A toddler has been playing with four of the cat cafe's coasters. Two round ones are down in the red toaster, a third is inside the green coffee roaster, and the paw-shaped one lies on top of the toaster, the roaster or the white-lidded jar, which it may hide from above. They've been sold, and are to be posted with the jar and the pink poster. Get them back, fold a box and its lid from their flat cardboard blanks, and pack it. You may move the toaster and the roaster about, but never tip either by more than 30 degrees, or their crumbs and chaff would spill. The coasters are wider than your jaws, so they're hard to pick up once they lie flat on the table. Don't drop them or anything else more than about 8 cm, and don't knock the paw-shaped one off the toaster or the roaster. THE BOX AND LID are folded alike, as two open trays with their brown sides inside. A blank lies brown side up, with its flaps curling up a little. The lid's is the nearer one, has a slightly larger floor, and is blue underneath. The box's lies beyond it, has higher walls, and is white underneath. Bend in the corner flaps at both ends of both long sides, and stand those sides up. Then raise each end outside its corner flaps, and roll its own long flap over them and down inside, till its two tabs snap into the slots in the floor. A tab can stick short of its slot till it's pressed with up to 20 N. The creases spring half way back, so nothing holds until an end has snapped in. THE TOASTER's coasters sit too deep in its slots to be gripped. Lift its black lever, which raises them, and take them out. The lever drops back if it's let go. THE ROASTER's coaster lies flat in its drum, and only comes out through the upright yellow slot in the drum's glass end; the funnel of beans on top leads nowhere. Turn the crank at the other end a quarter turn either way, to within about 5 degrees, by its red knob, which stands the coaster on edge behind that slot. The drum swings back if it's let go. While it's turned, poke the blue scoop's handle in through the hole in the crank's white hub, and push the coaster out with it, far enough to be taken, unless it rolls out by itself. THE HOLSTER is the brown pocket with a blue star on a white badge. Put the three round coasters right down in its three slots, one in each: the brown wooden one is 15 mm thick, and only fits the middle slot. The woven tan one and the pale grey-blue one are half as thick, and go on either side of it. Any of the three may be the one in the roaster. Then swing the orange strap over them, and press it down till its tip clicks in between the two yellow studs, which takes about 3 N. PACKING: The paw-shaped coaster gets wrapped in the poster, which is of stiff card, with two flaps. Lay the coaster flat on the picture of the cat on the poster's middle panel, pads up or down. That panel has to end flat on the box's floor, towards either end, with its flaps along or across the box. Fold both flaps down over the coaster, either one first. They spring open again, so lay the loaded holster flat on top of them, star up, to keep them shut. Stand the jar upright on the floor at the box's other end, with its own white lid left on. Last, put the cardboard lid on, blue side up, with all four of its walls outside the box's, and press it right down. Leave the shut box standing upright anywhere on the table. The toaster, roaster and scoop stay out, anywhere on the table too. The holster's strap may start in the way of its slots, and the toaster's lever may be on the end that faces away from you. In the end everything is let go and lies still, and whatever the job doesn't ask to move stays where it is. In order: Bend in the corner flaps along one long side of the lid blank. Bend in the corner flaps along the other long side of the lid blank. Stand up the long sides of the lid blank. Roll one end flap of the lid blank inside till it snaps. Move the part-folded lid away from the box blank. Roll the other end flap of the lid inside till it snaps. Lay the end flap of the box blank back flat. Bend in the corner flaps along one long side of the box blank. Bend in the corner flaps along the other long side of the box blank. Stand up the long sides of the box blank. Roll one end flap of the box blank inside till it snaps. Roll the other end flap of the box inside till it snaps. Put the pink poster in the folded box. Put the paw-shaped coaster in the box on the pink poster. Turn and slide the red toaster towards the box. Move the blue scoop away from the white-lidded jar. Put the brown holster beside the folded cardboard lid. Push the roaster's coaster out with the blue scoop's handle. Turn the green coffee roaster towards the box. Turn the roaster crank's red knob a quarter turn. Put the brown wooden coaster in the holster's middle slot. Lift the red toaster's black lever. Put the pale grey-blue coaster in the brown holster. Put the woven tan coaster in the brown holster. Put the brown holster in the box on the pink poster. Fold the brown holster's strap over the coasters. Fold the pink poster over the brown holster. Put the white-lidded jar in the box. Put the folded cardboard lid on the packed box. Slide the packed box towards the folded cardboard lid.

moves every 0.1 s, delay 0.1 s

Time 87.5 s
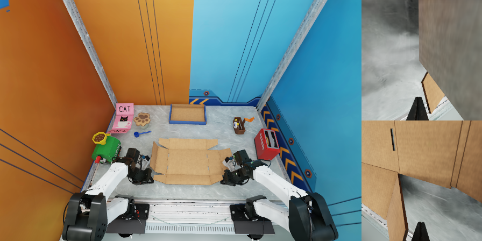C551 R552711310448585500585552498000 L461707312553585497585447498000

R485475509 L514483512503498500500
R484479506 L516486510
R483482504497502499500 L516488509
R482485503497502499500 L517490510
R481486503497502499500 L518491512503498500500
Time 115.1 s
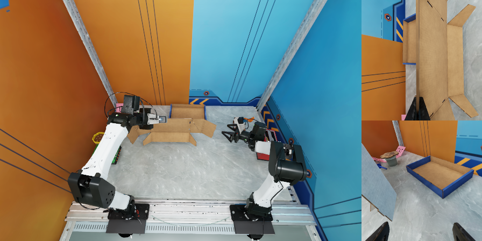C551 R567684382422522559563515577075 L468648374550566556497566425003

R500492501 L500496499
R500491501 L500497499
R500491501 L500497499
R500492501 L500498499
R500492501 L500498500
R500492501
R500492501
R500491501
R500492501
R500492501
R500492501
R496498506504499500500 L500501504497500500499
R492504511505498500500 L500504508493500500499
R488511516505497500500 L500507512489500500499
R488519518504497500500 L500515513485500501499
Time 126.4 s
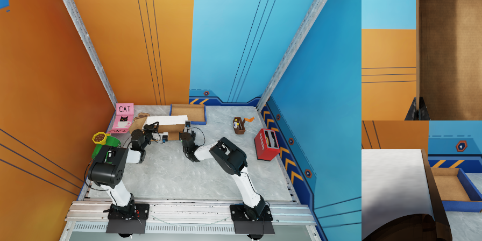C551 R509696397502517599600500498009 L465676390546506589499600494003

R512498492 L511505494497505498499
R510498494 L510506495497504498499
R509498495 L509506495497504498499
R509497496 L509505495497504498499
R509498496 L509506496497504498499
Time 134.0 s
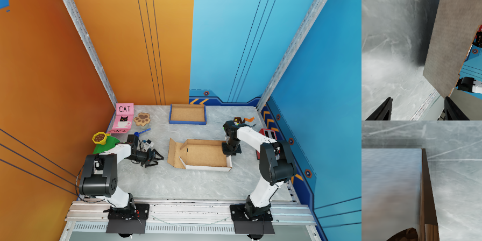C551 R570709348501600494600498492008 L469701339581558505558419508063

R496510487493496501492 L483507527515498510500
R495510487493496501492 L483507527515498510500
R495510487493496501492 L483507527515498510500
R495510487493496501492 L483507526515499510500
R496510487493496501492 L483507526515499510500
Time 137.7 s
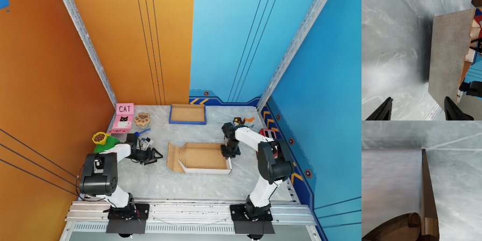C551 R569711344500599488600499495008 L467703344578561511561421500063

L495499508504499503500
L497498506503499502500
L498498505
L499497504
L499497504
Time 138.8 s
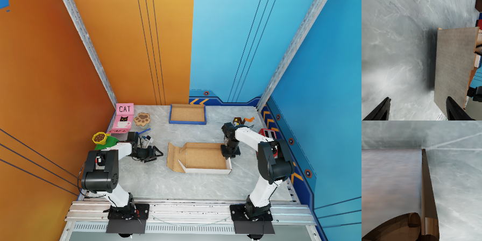C551 R569711344500599488600499495008 L467705348576563514564423497067

L514511504500498500500
L517506501498498501509
L520500500498497501509
L525489500498497500505
L527480500498497500500
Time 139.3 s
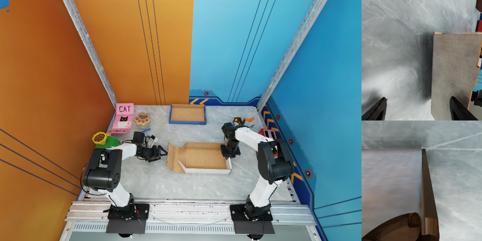C551 R569711344500599488600499495008 L474707350576563514564424498076

L529474502500497500500
L531471505502497499500
L535478508503497499500
L538485508503497499500
L540491508503497499500
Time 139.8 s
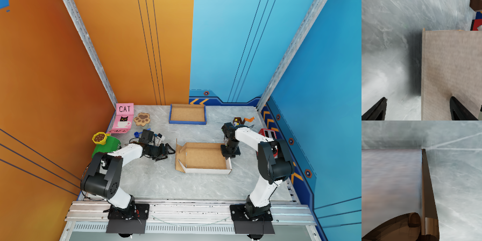C551 R569711344500599488600499495008 L486700348576564514565424499076

L540493509504497498500
L539500510503497499500
L537508510502497500500
L530516506500497508488
L523520501499497515488
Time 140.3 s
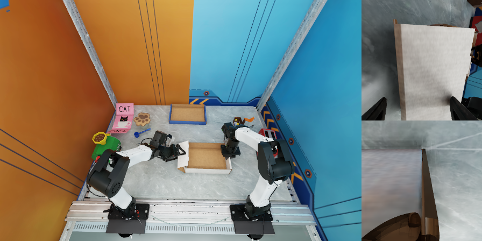C551 R569711344500599488600499495008 L501701347575564513565424498074

L517520500499497520482
L511522498498498523488
L503520497498498524489
L501518495499499524494
L498519495499499524492
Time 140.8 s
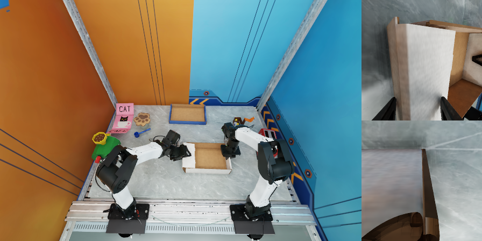C551 R569711344501599488600498495008 L509704347561578514579438497052

L496518495499499524494
L495518495499499524492
L495517495499499524494
L494517495499499524492
L494517495499500523495
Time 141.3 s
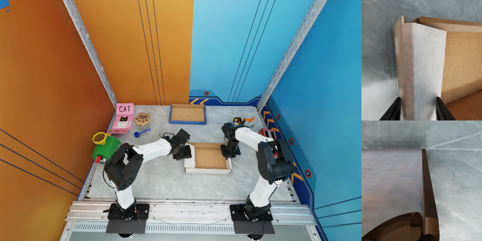C551 R569711344501599488600498495008 L510706347540590516592460497040

L493516496499499523492
L492517496499499523494
L491517496499499523491
L491518496499500522494
L492518496499500520492
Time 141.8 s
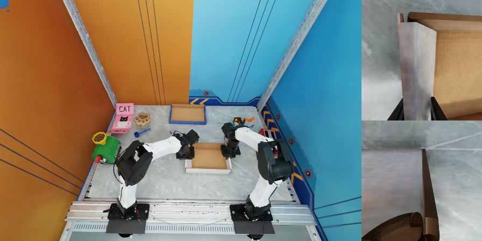C551 R569711344501599488600498495008 L510709347517597516599484496028

L494517496499500518495
L497514497499500512500
L500510497499500506500
L499507497500500503479
L499505498500500502479
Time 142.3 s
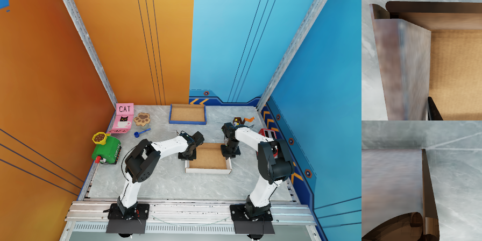C551 R569711344501599488600498495008 L508713347502599517600499496016

L500505499500500500491
L499504498500500499493
L498504498500500499493
L499504498500500499493
L500505497
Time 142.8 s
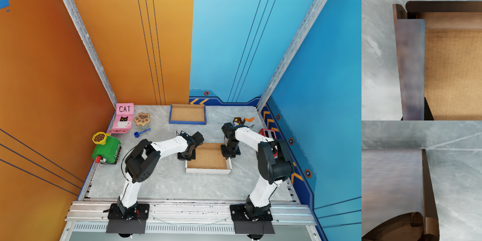C551 R569711344501599488600498495008 L507713347501599517600500495008

L500505497
L500504497
L500504497
L500504497
L500504497
L500504497
L500504497
L500504498
L499504498
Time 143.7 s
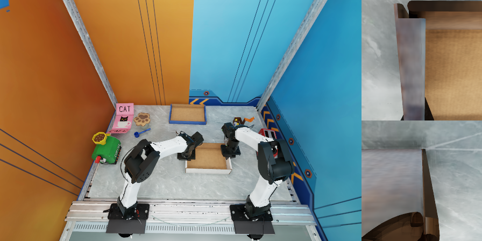C551 R569711344501599488600498495008 L508713347502598517600499495008

L499504498
L499504498
L499504498
L498504498
L499504498
L499504498
L499504498
R500500501500500500522 L498504499
R500500501500500500522 L498504499
R500499501500500500518 L499504498
R501497499 L499504498
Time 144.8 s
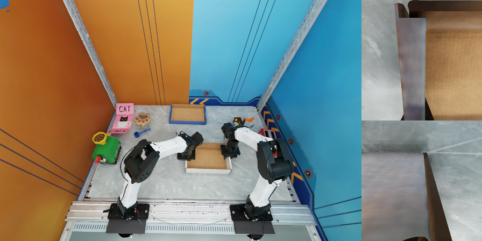C551 R569712345501599489600498496029 L508713347502598518600499495008

R501496498 L499504498
R501496497 L498504498
R503472492498501499500 L499504498
R504449487496501499500 L499504498
R503432489497501499500 L499504498
R502423494 L499504498
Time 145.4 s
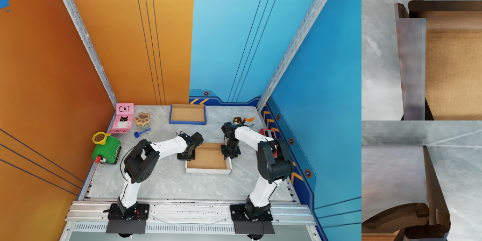C551 R569708344502599485600498497029 L508713347502598518600499495008

R502429495503501501500 L499497502499504501493
R503439492 L499490505500508500493
R505446491502501500500 L501487509500518500493
R505448494504500500500 L502485513500526500493
R506458494507500501500 L505483518501533500493
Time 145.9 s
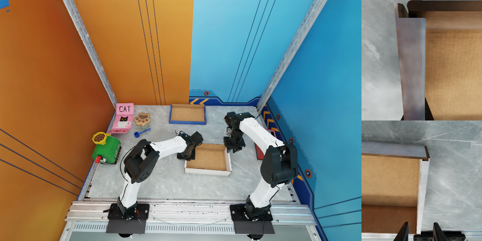C551 R569689345502599486600498498029 L507713348503599517599499487008

R506467494508500501500 L507483521501537500493
R508472492510500501493 L511486521502539501493
R510474492511499501493 L512491518501541502493
R512478492514498501491 L514495514500541503493
R513480493517497501495 L516496512500542503493
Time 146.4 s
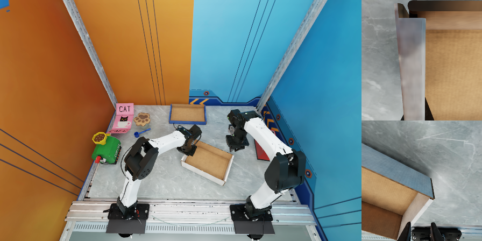C551 R570682342500600493600500502022 L511709354511598516586498448008

R514481495518497501493 L518495510500542502493
R515481498519497502495 L519495508500542502493
R514481501520497502493 L521495504499541502493
R514483500520497502495 L522496501499541502493
R513482500520497501495 L522498497499539502493
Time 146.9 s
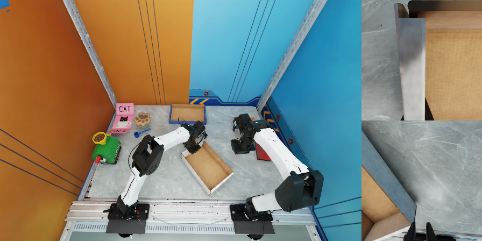C551 R573679337498600508600501508012 L518709359516598510553500415008

R513481501521497501500 L521500493498537502493
R513482500520496502492 L516503492498528501493
R513484499520496502494 L511506491497520501493
R509485502516498501500 L505504492497512501493
R504485505512499501500 L503501495498507501493
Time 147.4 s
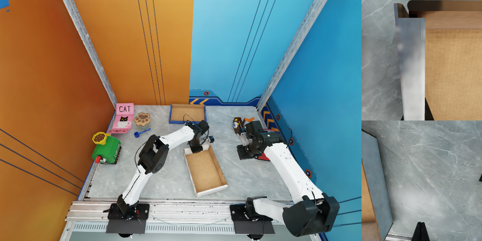C551 R578678333497597525599500514000 L524711358518598505522501402008

R501485509509500502500 L503498496498505500493
R501487508507501502500 L502497497498504500493
R501487506507502502500 L502497497498504500493
R501488506506502502500 L502497497498503500493
R501488506506502502500 L502497497498503501493
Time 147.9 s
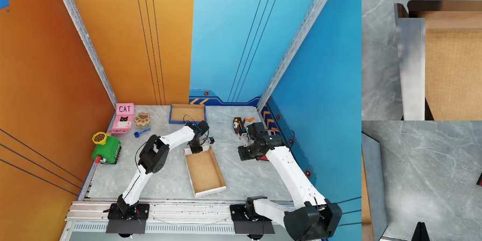C551 R579678334496596528599499516000 L524712358518598504519500402008

R501488505506502502500 L502497497499503501493
R502488505506503502500 L502497497499503501493
R502488505506503502500 L502497498499503500493
R502488505506503502500 L502497498499503500493
R502488505506503502500 L502497498
R502488505506503502500 L502497498
R501488505506502501500 L502497498
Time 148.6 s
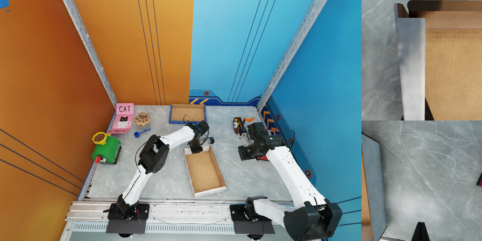C551 R579678334496596529599499516000 L524712358518598504519500402008

R500489504505502501500 L502498498
R499491504504501501500 L502498498
R500493504503501501500 L502499498
R499493503503501501500 L501500497
R500493503503501501500 L501500498
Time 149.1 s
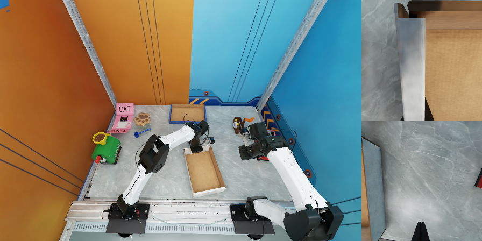C551 R579676334496595531599499516000 L524711358518598503517500401008

R500493503 L501500498
R500493503 L501500498
R500494503 L501500498
R500494503 L502500498
R500494503 L502500498
R499494502
R499495502
R500495502
R500495502
R499495502
R499495502
R500495502
R500495502
R499495502
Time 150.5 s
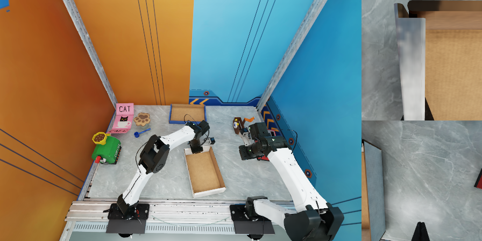C551 R579676335496595532599499515000 L524711357518598502516499401008

R500495502
R500495502 L500503500
R500495502 L500506501
R499495502 L500505501500499500523
R499495502 L500505501500499500523
R500495502 L500503501500499500518
R500496502 L499503501
R499496502 L499503502
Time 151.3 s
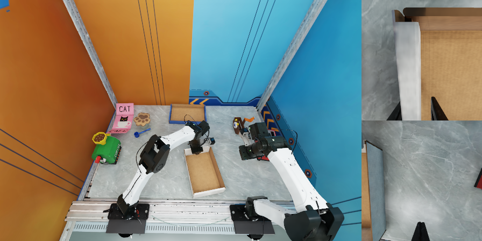C551 R579676334496595532599499515000 L524712357518598501516498401030

R499496502 L499503502
R500496502 L496484499500499502500
R500496502 L493464496499499503500
R499496502 L491453498499498503500
R499496502 L487452499499496505500
R500496502 L478448504502488505500
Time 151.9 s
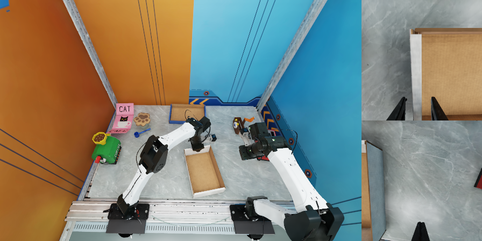C551 R579676335496595532599499515000 L525702358519598502516499401030

R500496502 L471442510504480505500
R500496502 L455455524508464505500
R500496502 L442464538512450505500
R499496502 L425479545515439504505
R499496502 L419484548518434503505
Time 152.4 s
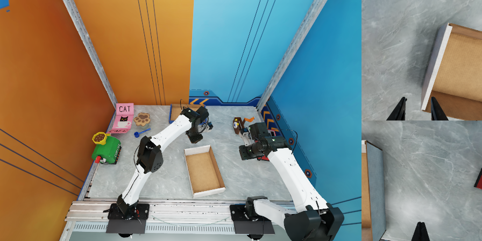C551 R579676335496595532599499515000 L517686364514598512546505411031

R499496502 L417485545521433501500
R500497502 L419483545525433499500
R500498501 L418482541528434498500
R500498501 L416482538529434497500
L414480534532435497506
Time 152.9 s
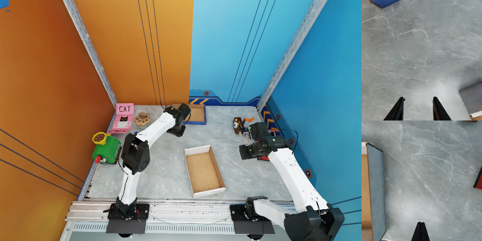C551 R579675335496594533599499515000 L488687377492595530594517471035

L412479531534435497506
L410478526536436498500
L410476523538437498500
L410477519540438498500
L410477516542439499500
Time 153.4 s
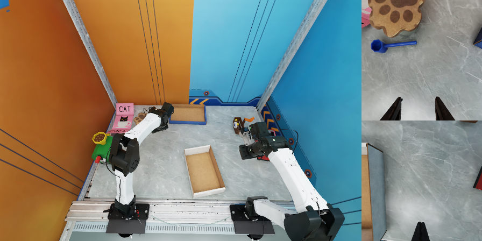C551 R579675335496594533599499515000 L458687388466584542587511549040

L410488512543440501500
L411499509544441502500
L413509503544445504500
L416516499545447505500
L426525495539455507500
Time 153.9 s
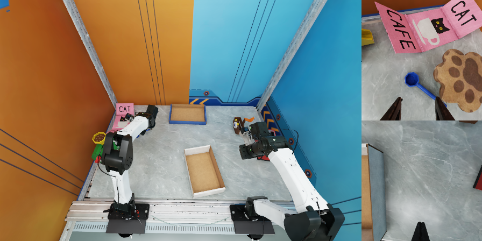C551 R579675335496594534599499515000 L427690392439568540534477591040

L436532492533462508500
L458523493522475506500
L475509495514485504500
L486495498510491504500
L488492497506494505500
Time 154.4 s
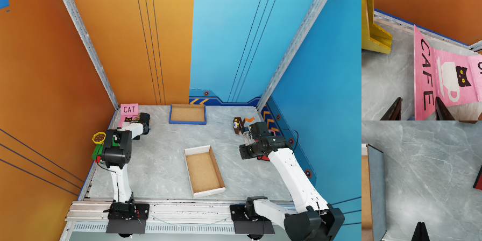C551 R579675335496594534599499515000 L411703392427559533502453588040

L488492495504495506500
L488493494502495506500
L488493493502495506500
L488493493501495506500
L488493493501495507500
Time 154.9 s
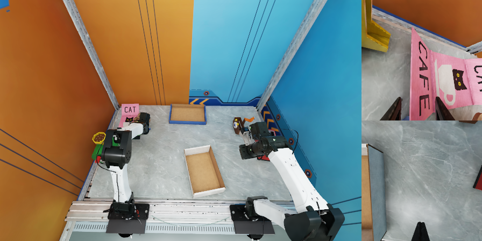C551 R579675335496594534599499515000 L411702392427559534500450587040

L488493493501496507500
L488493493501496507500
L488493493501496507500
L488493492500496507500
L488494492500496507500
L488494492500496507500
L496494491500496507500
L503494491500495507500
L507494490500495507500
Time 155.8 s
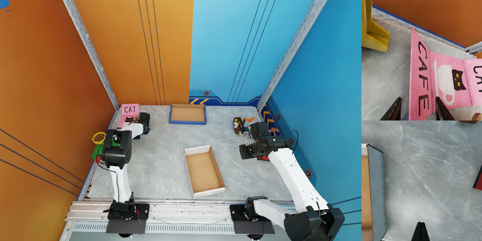C551 R579675335496594534599499515000 L411702392426559534499450586040

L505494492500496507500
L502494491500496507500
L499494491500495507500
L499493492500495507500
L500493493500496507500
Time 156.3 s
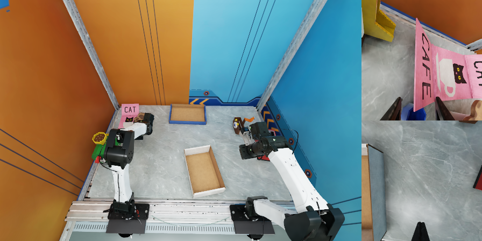C551 R579675335496594534599499515000 L416703391426559533498450586040

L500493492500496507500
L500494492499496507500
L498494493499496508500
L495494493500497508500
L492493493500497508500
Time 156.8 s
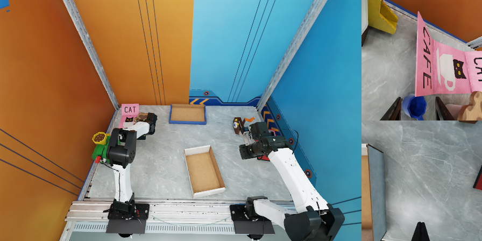C551 R579675335496594534599499515000 L420703391426560532497450586040

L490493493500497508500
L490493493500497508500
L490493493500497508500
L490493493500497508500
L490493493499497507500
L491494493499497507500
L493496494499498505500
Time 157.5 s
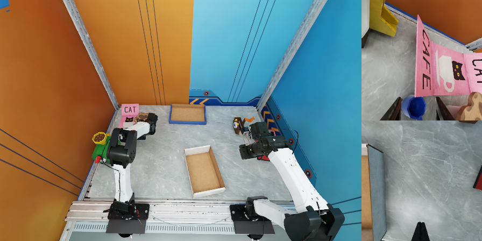C551 R579675335496594534599499515000 L419702391425557532498449586040

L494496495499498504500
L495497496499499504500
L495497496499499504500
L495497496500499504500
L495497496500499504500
